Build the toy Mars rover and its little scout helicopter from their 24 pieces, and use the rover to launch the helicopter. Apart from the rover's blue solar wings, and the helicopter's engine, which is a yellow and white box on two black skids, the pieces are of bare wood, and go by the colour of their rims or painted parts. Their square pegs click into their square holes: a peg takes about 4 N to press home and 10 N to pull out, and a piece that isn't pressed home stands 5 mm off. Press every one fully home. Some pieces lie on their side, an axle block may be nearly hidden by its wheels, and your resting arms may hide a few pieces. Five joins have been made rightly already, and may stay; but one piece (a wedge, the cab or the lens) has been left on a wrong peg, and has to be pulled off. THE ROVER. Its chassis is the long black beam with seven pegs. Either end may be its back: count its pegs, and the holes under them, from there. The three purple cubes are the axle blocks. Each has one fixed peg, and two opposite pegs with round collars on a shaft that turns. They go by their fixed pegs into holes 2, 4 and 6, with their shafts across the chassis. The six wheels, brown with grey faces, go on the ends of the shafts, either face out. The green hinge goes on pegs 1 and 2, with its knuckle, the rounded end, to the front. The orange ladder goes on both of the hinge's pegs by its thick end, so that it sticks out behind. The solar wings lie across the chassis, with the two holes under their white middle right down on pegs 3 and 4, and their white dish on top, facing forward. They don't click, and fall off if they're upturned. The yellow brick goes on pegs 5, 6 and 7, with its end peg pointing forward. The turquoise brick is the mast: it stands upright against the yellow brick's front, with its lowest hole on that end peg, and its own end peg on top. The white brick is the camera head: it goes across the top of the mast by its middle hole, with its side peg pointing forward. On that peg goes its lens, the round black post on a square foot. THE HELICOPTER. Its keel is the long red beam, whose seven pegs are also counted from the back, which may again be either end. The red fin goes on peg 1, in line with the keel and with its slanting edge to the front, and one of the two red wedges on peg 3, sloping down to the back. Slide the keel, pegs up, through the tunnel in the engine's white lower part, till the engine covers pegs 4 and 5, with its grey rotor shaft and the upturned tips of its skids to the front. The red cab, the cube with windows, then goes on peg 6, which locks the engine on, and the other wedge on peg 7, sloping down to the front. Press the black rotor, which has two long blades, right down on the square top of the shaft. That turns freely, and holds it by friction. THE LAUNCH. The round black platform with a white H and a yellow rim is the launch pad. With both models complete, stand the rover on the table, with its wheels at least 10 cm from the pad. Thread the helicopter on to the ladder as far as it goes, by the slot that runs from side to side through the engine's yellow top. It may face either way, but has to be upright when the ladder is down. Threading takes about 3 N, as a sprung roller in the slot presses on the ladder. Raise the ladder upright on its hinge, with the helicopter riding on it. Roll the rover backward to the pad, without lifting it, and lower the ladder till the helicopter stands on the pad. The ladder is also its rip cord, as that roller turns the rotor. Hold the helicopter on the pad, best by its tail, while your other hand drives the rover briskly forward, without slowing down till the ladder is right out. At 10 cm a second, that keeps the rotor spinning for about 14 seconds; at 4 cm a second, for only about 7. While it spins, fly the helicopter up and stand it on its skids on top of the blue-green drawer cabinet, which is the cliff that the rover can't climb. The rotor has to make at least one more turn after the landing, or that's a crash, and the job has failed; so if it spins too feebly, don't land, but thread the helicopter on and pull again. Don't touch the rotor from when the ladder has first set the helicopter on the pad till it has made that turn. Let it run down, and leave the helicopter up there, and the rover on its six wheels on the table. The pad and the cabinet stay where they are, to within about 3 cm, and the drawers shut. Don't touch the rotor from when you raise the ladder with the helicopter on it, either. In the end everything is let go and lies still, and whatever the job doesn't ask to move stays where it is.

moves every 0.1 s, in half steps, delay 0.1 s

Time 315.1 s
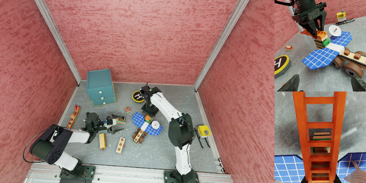C551 R523696354500600498582499443031 L478691339597515522517530406077

R507492497
R504492499
R500494500
hold
hold
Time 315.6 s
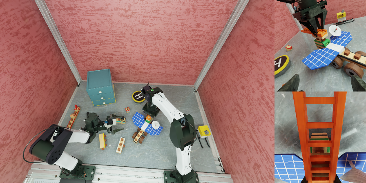C551 R524695354499600499582500443031 L478691339597515522517530406077

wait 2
R501504502
R501508504497498503490
R501510504
R501510502
R498510501
R497510499
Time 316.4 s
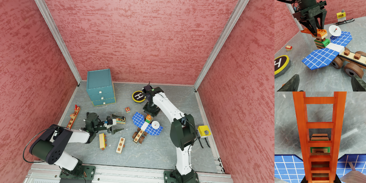C551 R524695354498600498583501444031 L478691339597515522517530406077

R498508501
R498508501
R498508501
R498506501
R498506501
R500506500
R500506500
R498506501
R498506501
R500504500
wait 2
R497502497
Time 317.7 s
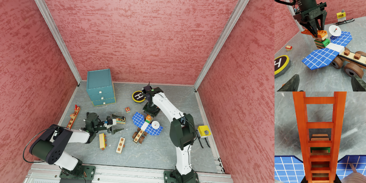C551 R524697354497600497583501444031 L478691339597515522517530406077

R494504496
R494506496
R496508495
R499510496
R501510497
R502506499
R502506499
R501506497
R501504497
R501504497
R501504497
R501504497
hold
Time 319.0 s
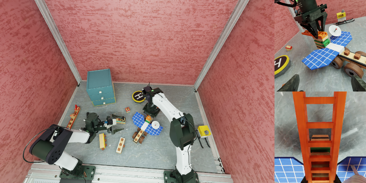C551 R524698354497600497583501444031 L478691339597515522517530406077

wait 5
R505522492494502496490
R506540489489502494490
R506542489489502494490
R509550484486500491490
R509556479481500490490
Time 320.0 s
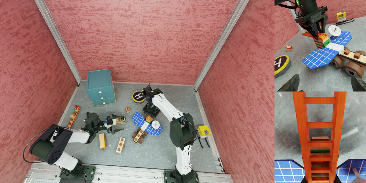C551 R524699354498600498583501444031 L478691339597515522517530406077

R509556479481500490490
R509556479481500490490
R509556479481500490490
R505534485487500494490
R502512493495500498490
R503512492495500498490
R503514492494500496490
R503514492494500496490
R503514492494500496490
R503514492494500496490
R502514493494500496490
R503514492494500496490
R503514492495500498490
R503514492495500498490
R503514492495500498490
R503514492494500496490
R502514493494500496490
R502514493494500496490
R505524490490500495490
R506534487487500494490
R509556479479500491490
R511572474474500489490
R511578472473500487490
R511576472473500487490
R511576472473500487490
R506544483484500493490
R502510493495500498490
R503512492495500498490
R503514492495500498490
R503514492495500498490
R503514492493500498490
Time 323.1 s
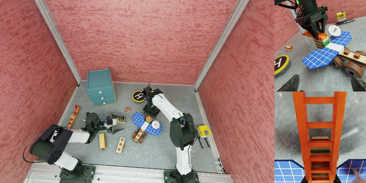C551 R524699354498600498583501444031 L478691339597515522517530406077

R503514492492500497490
R502514493492500497490
R502514493492500497490
R502514493492500497490
R503514492492500497490
R503514492492500497490
R502514493492500497490
R502514493492500497490
R503514492492500497490
R501506497497500499515
R500500500500500500515
R500500500500500500514
R500496504
R498494505
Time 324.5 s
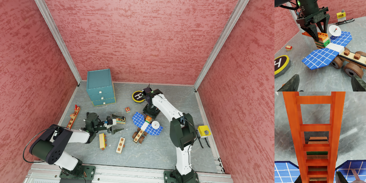C551 R525700354498600497583500444045 L478691339597515522517530406077

R498494505
R498494505
R498494505
R498494505
R498494505
R498494505
R498494505
R498494505
R500494504
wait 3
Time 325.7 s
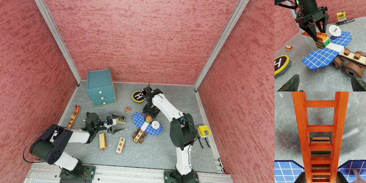C551 R524699354498600499583501444045 L478691339597515522517530406077

hold
R501482497 L494488502489490504472
R501462497 L487476505480478510472
R500444500 L467466515473466515486
R502442495 L451470523468460517500
R516456485507494491500 L434492534460458520500
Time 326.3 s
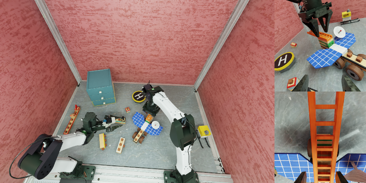C551 R523692356496600501583504444045 L475685339594518530525527407050

R529472476515490483500 L418510538454458520500
R532484477515490483500 L435520527462468517500
R543474479525486486500 L435518521465472514500
R558472484531486486500 L431512520466474513500
R566480483531486486500 L428502524473476513500
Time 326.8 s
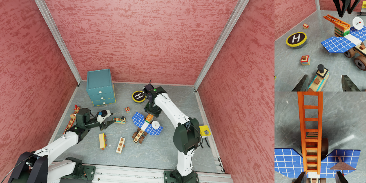C551 R529688352504600507585500447045 L463684345583534545543512411050

R571482485531486486500 L422496526477476513500
R576486492534486487500 L422502520477478513500
R586492488532486488500 L418504521477478513500
R586494488532486488500 L416506522477480513500
R582494490532486488500 L418510521477482513500
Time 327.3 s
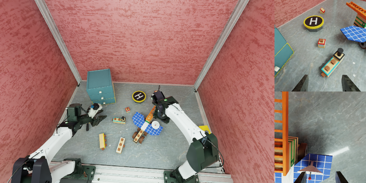C551 R543687344511597521589500454045 L446683353571546554559503419050

R580496490530486488500 L418514521476482511500
R553496499524488491500 L447512508482490509500
R553496499522488491500 L446512510482490509500
R559500497524486489500 L437512516482486509500
R578504485524488489500 L420510525481482512500
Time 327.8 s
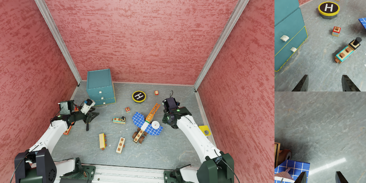C551 R557687340515593534591501459045 L432685357561556555568498427050

R557498493520490490500 L440508517487486510500
R552496497522488491500 L443510514487488510500
R554502496522486491500 L439514515484486508500
R571510483524486489500 L421514524480482510500
R548500492521486492500 L438512518484486508500
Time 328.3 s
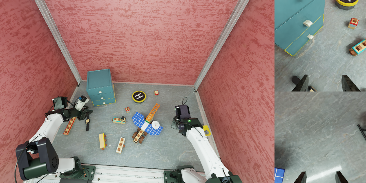C551 R573689333520588542592498461045 L416687363550565557578495437050

R542498499523482493500 L441514514484486508500
R549502498523480493500 L439518513482484509500
R564510488524482491500 L421520522479480512500
R542502497521482492500 L440516517484484508500
R537498503524478491500 L441520514482484509500
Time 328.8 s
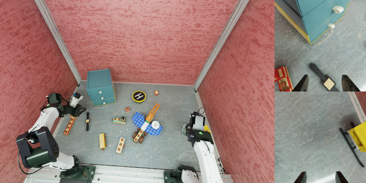C551 R586691327524583550592497462045 L403690368540573555585494447050

R548500501526476490500 L439524513480480510500
R563506491528478489500 L426526520478476511500
R565504492531474486500 L424532519476474511500
R559502498534468483500 L429536517474472510500
R558500501535466480500 L435536515474472510500
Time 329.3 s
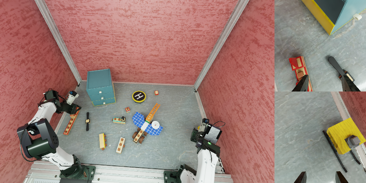C551 R599694321525578557593497463045 L392695372529580552590495457050

R553496505536464477500 L442538512476472509500
R545492510538462477500 L451538506476472509500
R536494514536464477500 L458534503478474509500
R527490515533466479500 L465528503481478507500
R514486518526472479500 L475518501487484505500
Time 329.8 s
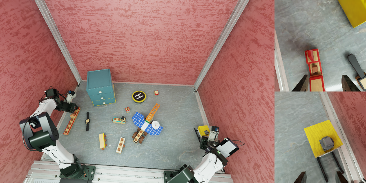C551 R611697317524568569595496470045 L383702375517588544596496472050

R507484519526474479500 L483520500487484505500
R502488516525478482500 L487522499487484505500
R504494511524482484500 L487522501487484505500
R504496509523484487500 L488522502487486505500
R502494510522484485500 L491520505489488504500
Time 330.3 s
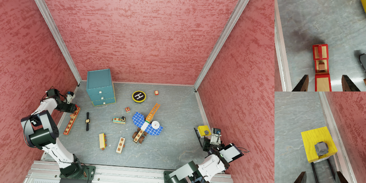C551 R615698317522559578597492478045 L379706375509592539598498481050

R501492508522484485500 L491518505490488506500
R501492508520484486500 L493518505489488504500
R499490509516486487500 L495512504493490503500
R495490508515488490500 L495506504494494502500
R490490508512490491500 L496504501496496501500
